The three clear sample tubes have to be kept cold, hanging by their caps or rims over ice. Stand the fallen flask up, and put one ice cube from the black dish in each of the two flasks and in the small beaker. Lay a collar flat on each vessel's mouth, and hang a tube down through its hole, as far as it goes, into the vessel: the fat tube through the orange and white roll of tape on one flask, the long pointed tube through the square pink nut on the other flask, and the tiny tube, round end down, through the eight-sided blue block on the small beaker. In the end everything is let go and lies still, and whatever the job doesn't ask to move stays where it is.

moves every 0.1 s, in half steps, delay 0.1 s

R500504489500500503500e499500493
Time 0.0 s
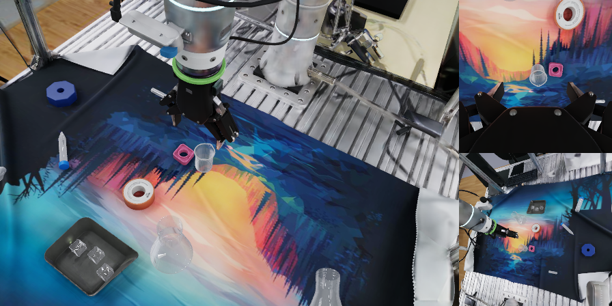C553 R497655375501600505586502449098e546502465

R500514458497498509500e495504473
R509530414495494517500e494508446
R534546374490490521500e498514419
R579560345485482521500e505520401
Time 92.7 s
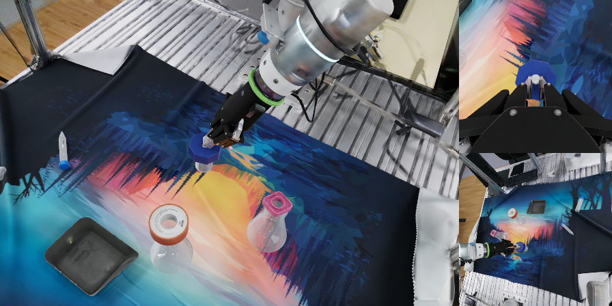C553 R502671386450586500501500400021e538503474

hold
R501496499500500500522
R497490500500502500522
R499480496500500500522
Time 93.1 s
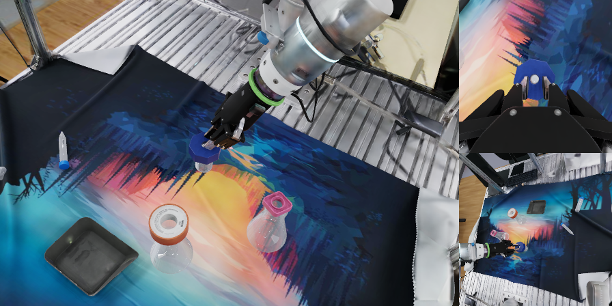C553 R503671387450587501501501400039e539503475

R497472494499498501508
R497480492
R499490493e500500508
hold
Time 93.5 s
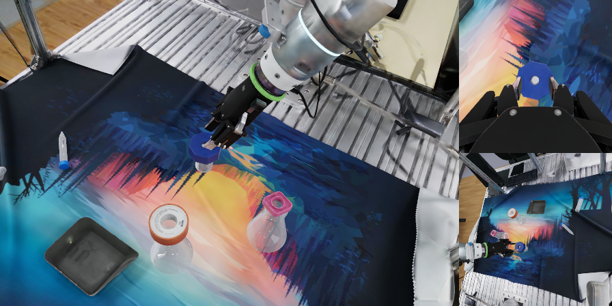C553 R502668386449586500502500400047e542502477

hold
hold
hold
hold
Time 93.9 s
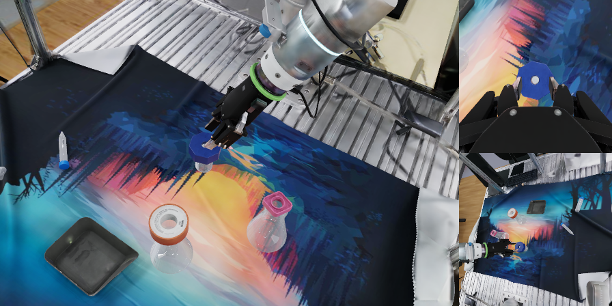C553 R503668386449586500501500400047e541502477

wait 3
R493498496499504499500e496500499
R473494485497512497500e483504489
R445492471494524494500e463508475
R416492457493538490500e446514458
R388496452493548490500e433522443
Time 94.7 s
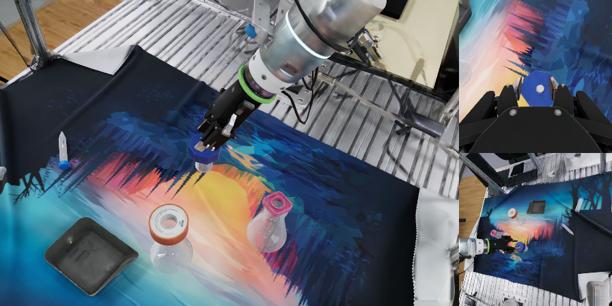C553 R494667383453588505486498401047e535504472

R364502450493554490500e423530430
R350516462497560489500e419538417
R337530478498566490500e420548405
R333540485501566493500e425558396
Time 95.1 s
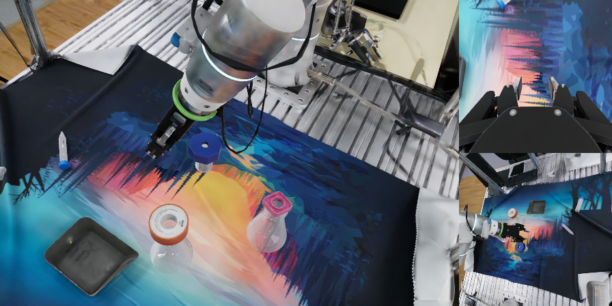C553 R468670378466592520447499415047e521511458

R335546500504564496500e434566390
R340548506506560500500e442572387
R350546510507556504500e455578389
R364540507507550507500e466580391
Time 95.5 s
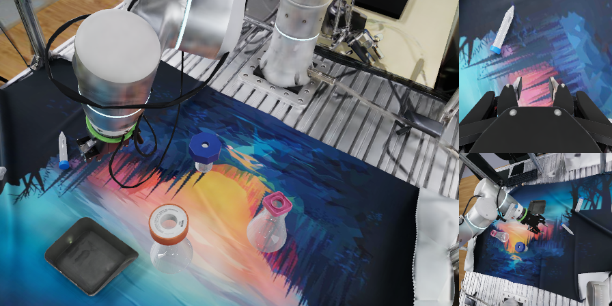C553 R442680381481591536417504445047e510523438

R381530501507542507500e478578400
R395520495506532508500e486570414
R412512490503524511500e494560429
R436506488503518511500e498546448
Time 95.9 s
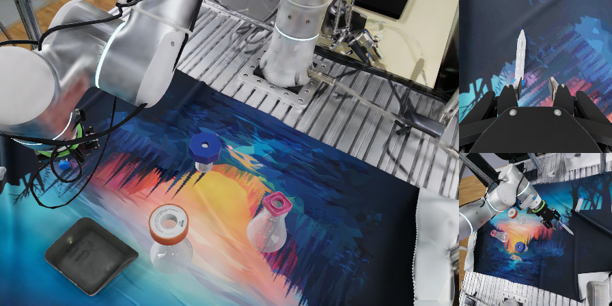C553 R424686382487589544406503467047e506535423

R460500492503510506500e501530467
R483500492e501514484
R491498494
hold
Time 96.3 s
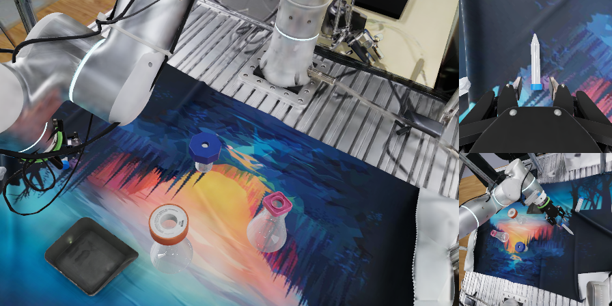C553 R419686381487588545404501472047e506540418

hold
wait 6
R500510500
R500520500
R500524500
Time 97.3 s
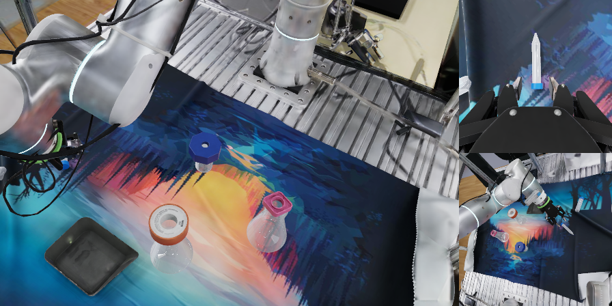C553 R419687381487588545404501471047e506541417

R501524501
R500520500
R500518503
R500516503
